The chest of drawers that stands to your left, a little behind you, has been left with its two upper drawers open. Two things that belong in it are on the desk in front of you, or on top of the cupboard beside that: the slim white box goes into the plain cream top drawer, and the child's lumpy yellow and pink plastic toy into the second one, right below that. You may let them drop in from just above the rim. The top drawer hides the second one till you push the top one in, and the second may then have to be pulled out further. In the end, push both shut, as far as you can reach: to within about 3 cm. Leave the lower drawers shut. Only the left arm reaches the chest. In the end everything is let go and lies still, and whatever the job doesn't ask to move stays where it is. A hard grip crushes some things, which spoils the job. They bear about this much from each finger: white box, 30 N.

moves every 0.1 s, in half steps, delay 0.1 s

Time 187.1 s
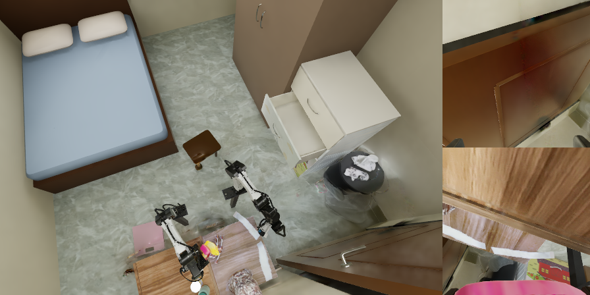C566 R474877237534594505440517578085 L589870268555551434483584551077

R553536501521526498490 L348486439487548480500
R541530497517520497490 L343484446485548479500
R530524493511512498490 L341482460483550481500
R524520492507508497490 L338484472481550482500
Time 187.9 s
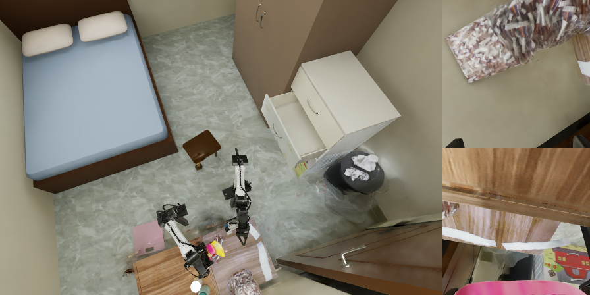C566 R481880239536593509451511587085 L531870256509538408526588539077

R515518495 L364486533475544494500
R509510495 L382486534476538496500
R505502497 L409486533478530496500
L426486530480524499500
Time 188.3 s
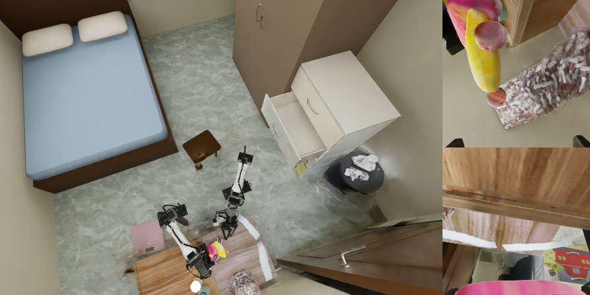C566 R483882239536593510451509587085 L507870262484531406538589523077

L454486520484514499500
L471488513486508502500
L489488504489502502500
L496490501491500503500
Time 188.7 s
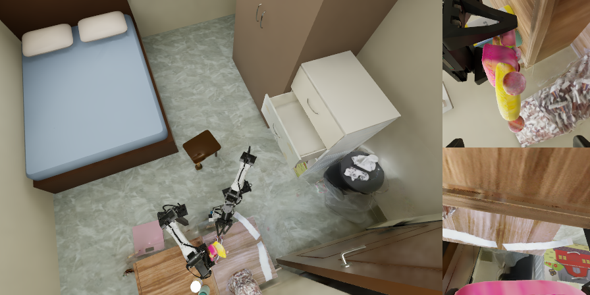C566 R483882238536593510452509587085 L499870266474528407541590515077

L498490500491498503500
L498490500491498503500
L500490500491498503500
L500490498491498503500
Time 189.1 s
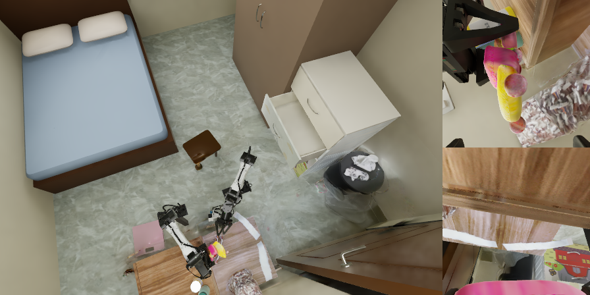C566 R483882238536593510452509587085 L498869266474527407541590515077

L500492498494500501500
L500494500
hold
hold
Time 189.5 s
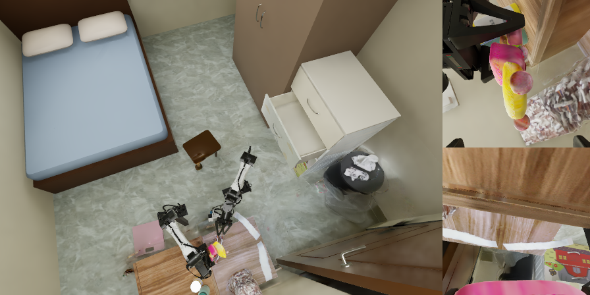C566 R483882238536593510452510587085 L498868266474524406540591512077

hold
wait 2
L493496484496500501500
L487488469491502505500
L478496437493502503500
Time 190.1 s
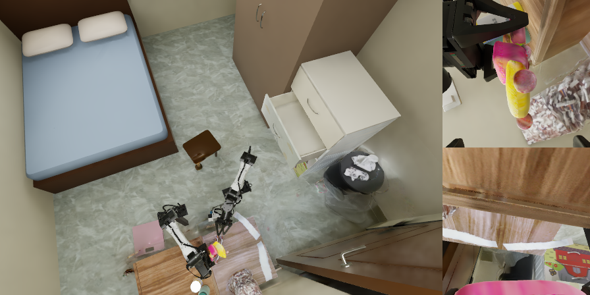C566 R483882238536593510452510587085 L498867266474522406540591510077

L472506414
L470504405
L472484404491500505500
L476470419489502506500
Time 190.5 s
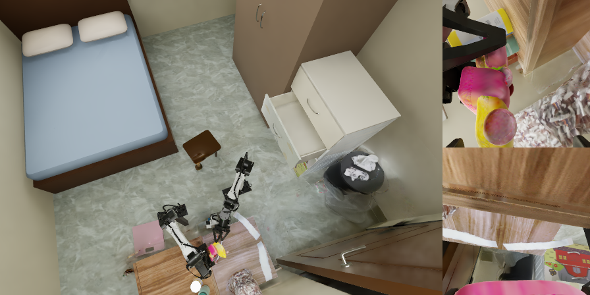C566 R483882238536593510452510587085 L495876255476527407543589515077

L480470429491502505500
L485478445493502505500
L488486455
L491488468
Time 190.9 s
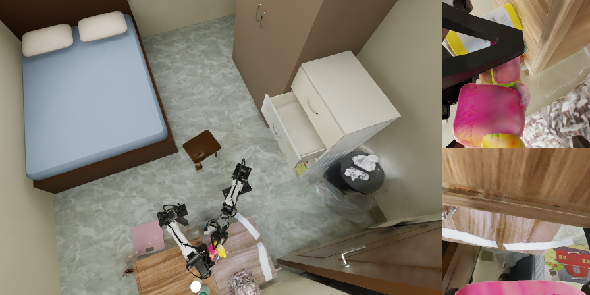C566 R483882238536593510452510587085 L492875247476525406542590514077

L494486475
L494482479
L494482479
L494484479
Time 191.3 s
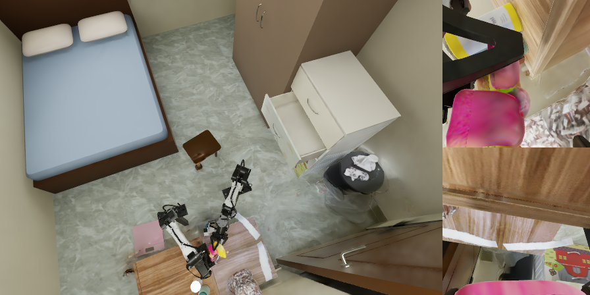C566 R483882238536593510452510587085 L492875246476525406542590513077

L495486481
L496488485
L497496493
L496500497
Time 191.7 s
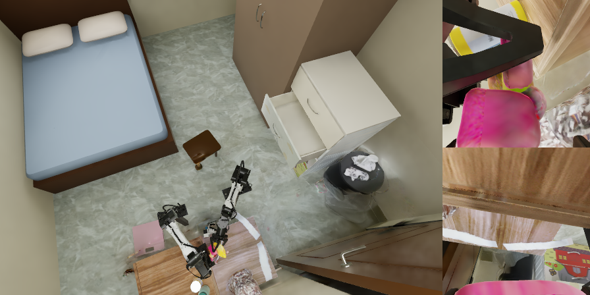C566 R483882238536593510452510587085 L491873243475523406541591512077

hold
hold
hold
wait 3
L500500498502500498460
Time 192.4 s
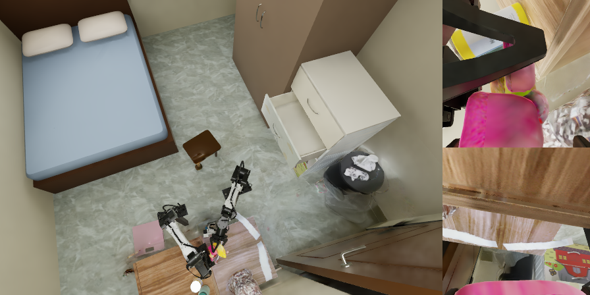C566 R483882238536593510452510587085 L491873243474523406541591511077

L500498498502500498460
L500500498502500498460
L498500498502500500460
L498500500502500500460
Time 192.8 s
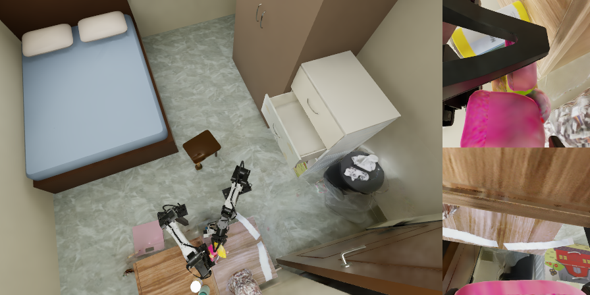C566 R483882238536593510452510587085 L491873243475523406541591511043

L498502500502500500460
hold
hold
R498500500502500500514
R498498500502500500510
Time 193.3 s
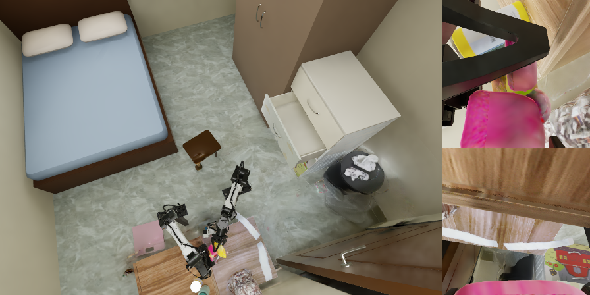C566 R483882238536593510452510587085 L491873243475523406541591511043

R486470498500500500509
R476442496 L500504502
R466424498 L505502519
R455424500 L510498536
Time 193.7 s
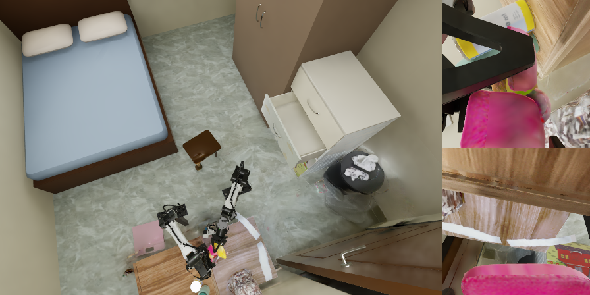C566 R483877237538592508452512587093 L491872242475522406540591510043

R457444503508500503500 L546500549509490506490
R462464510509498506500 L584498555510478512490
R470488521513496508500 L636502536514458525490
R476500522513496508500 L676516514518444536490
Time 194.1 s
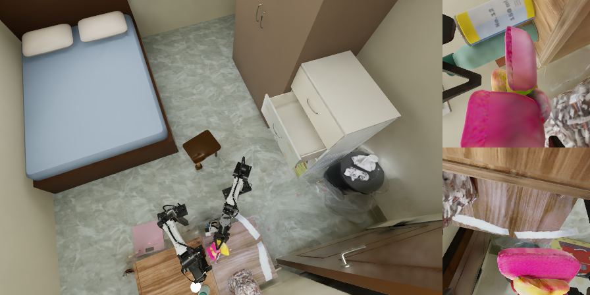C566 R480866234540592505453515587093 L498868246480522405536592514043

R481504517511496506500 L698530506521434544490
R483502513507498505500 L701534511520432550490
R486502512505498505500 L692522527511432555490
R486502510506498503500 L686506537505430556490
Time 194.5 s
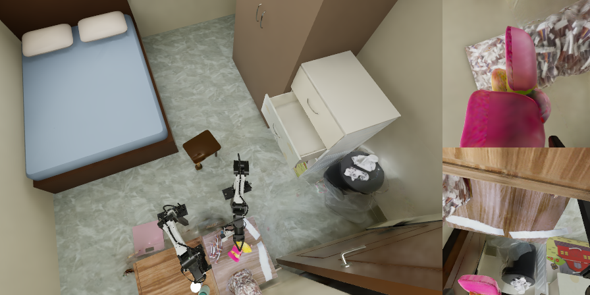C566 R479866235538592508452513587093 L532872246511530405509595531043

R486502510506498503500 L680492550494430556490
R488502508506498503500 L678482560488430555490
R491500507 L671486581482428554490
R495500505 L664490594481428553490
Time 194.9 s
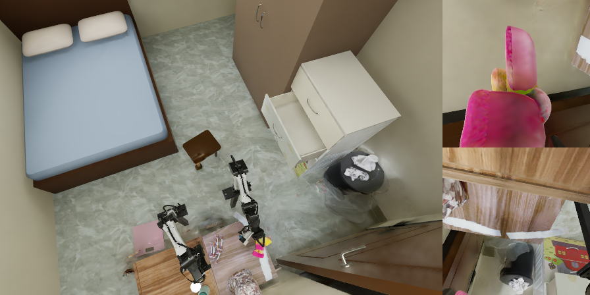C566 R477866236537592510451510587093 L565873253540538416471592527043

L649490609475428550490
L644486618471426550490
L632484631468424545490
L624480639464424542490
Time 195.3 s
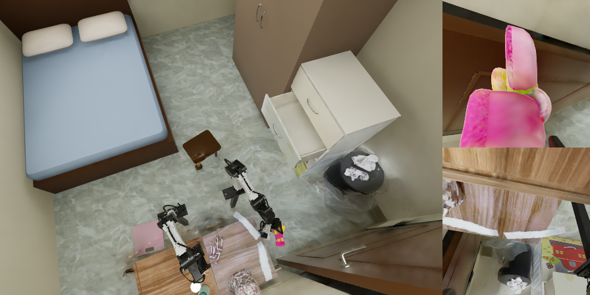C566 R477866237536593511451509587093 L593874271563544436443582500043

L612482649461424540490
L605484656459424537490
L592484660457424535490
L586486661458424533490
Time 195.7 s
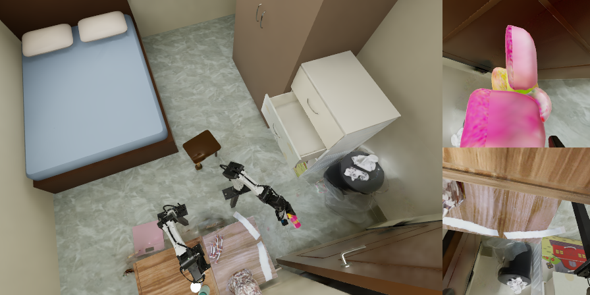C566 R477866237537592511451509587093 L615871298578547460438567459043

L577492666456424531490
L570498669456424529490
L559498675457424525490
L555492674456426521490
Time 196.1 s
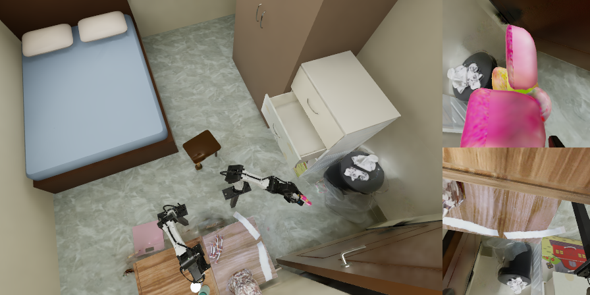C566 R477866237537592511451509587093 L630868327584552486458548423043

L551488675456428517490
L546488677459432515490
L545492674461436512490
L545498674464438510490
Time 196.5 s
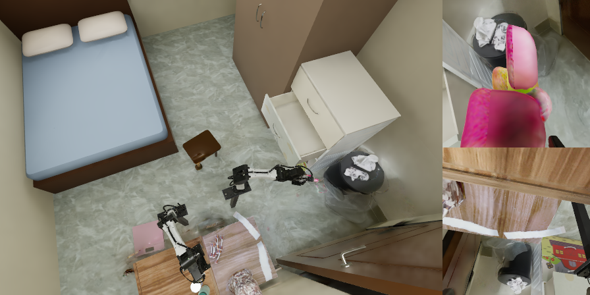C566 R477866237536592511451509587093 L641863359582556510492529405043

L549506671466444508490
L556514670470448507490
L560526669474456508490
L560538667477460506490
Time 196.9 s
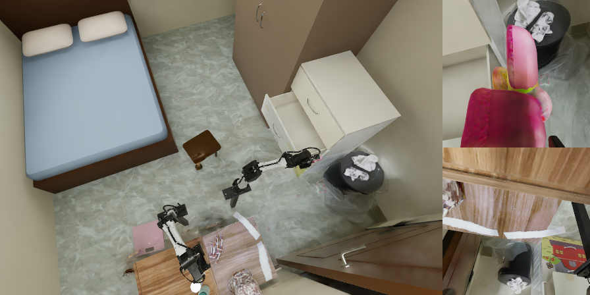C566 R477866237536592511451509587093 L651862390575560527523515404043

L550554667479462506490
L538568667479462506490
L520588664478464508490
L509604660478466508490
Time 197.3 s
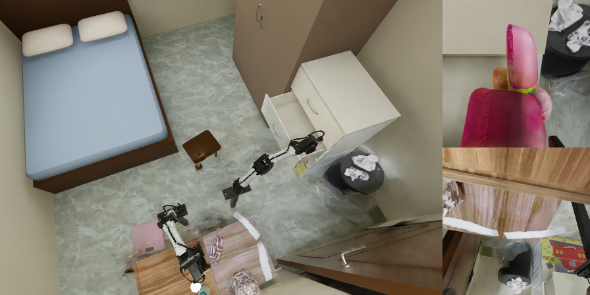C566 R477866237536592511451509587093 L662867420568563538544507410042

L496626627480472513490
L491640596479478515490
L492636545481488517490
L497620518483494517490
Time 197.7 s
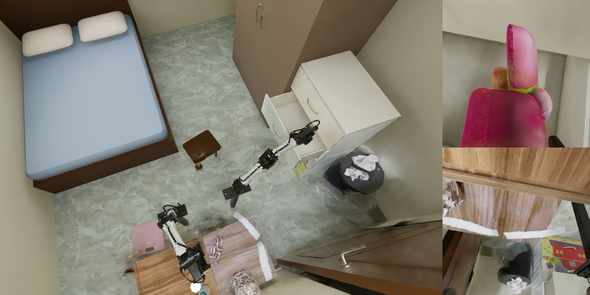C566 R477866237536592511451509587093 L662885443559569543558502418042

L498586498487498514490
L501556496492500509490
L499532494495502505490
L501522494
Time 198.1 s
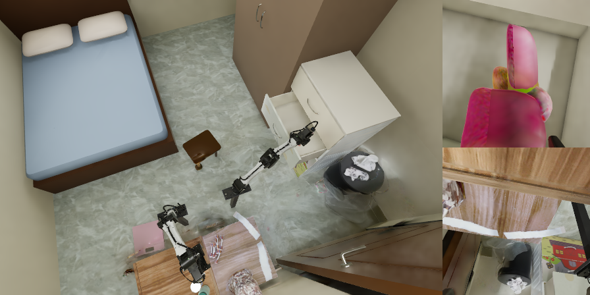C566 R477866237536592511451509587093 L662897445554574540559501419042

L501522494
L501522494
L501522494
L501522492
L501522494
L499518496
L499514496
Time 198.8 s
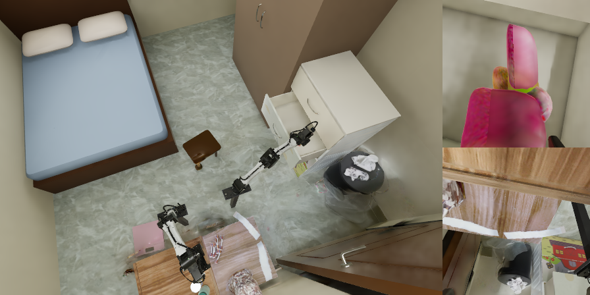C566 R477866237536592511451509587093 L662898445554575539559500419042

L499506496
L498504498
L498504498
L498504498
L498504498
L498504498
L498504498
L498504498
L498504498
L498504498
L498504498
L498504498500500502528
L500502498500500502528
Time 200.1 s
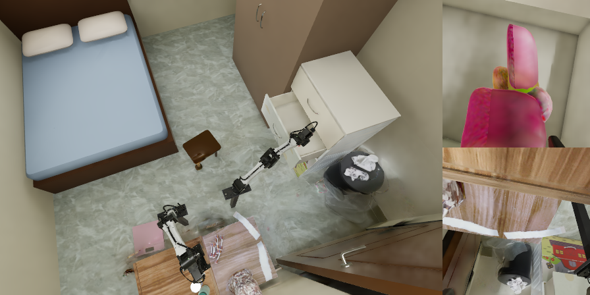C566 R477866237536592511451509587093 L662899444553575539559500419043

L500502498500500500524
hold
hold
hold
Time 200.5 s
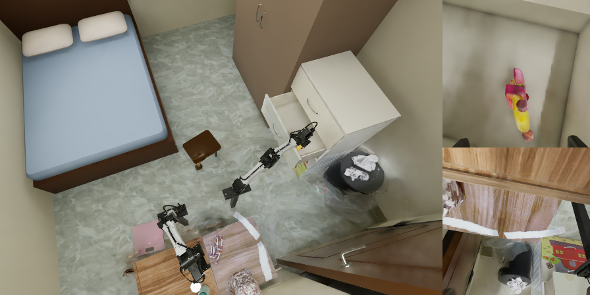C566 R477866237536592511451509587093 L661900444553576538559500419069

L502496500
L502496500
L502496500
L502494500
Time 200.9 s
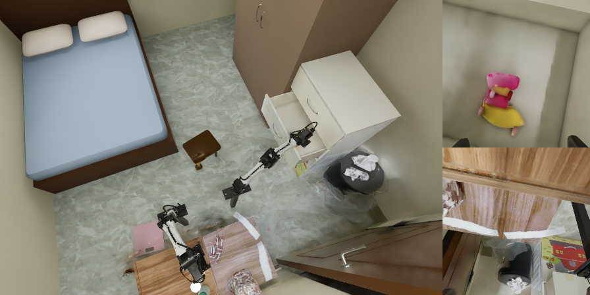C566 R477866237536592511451509587093 L661900444553576538559500419069

L502494500
L502494500
L502494502
L502492502
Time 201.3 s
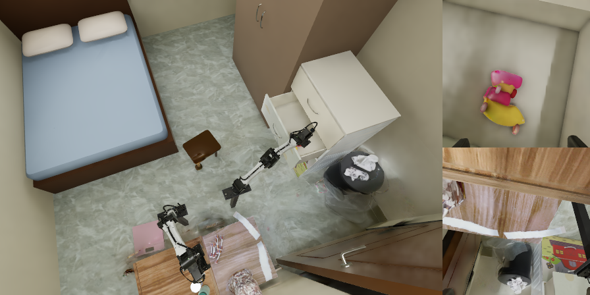C566 R477866237537592511451510587093 L661901444552576538559500419069

L502490502
L502490502
L502492502
L502492502
L502492502
L502492502
L502492502
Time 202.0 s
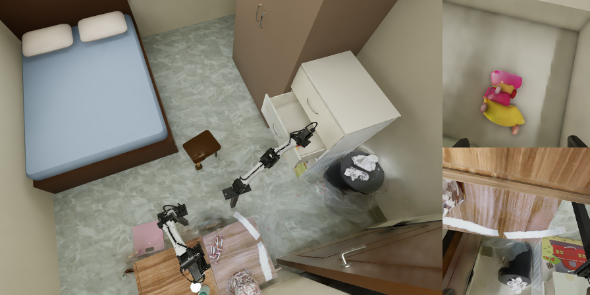C566 R477866237537592511451510587093 L661901444553576538559500419069

L502494502
L507470505505498493460
L512448510508498487460
L508414503516500476460
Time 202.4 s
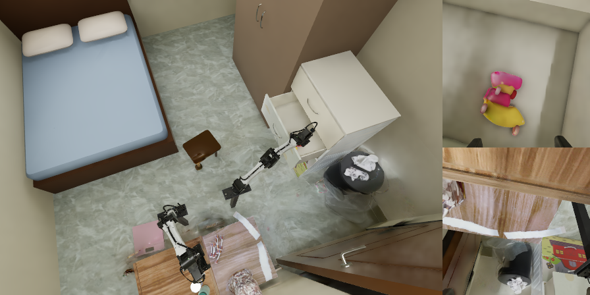C566 R477866237537592511451510587093 L662900444553575539559500419040

L503382496524500468470
L470374464527502462480
L451364443532502455500
L425384416532504455500
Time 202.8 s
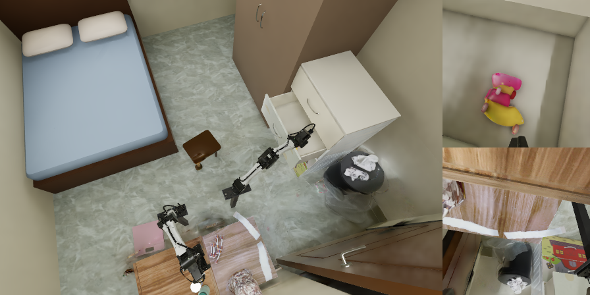C566 R477866237537592511451510587093 L656896439558571541558500419000

L419400407533504453500
L421436407530506455500
L426464410530506456500
L455498431528506458500
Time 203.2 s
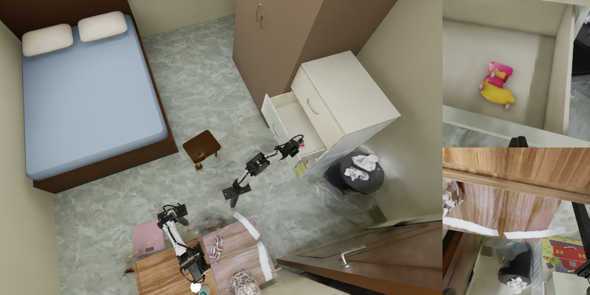C566 R477866237537592511451510587093 L638892421568558545555500417000

L477522447525506462500
L505542470522506465500
L521558485518504469500
L536590494512504478500
